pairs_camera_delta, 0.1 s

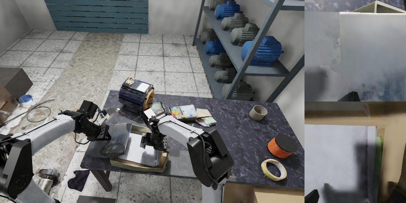R 10 238 803, -10 67 74, 98 20 -5, 94. L -215 182 796, 47 49 73, 88 -20 -43, 0. Camera 801, 2 -67 -74

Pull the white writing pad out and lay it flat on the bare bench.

R: position x=+0 y=+3 z=+0 rotation rx=-0.3 ry=-0.3 rz=+0.2 | L: position x=-3 y=+25 z=+6 rotation rx=-3.9 ry=-2.0 rz=+1.1
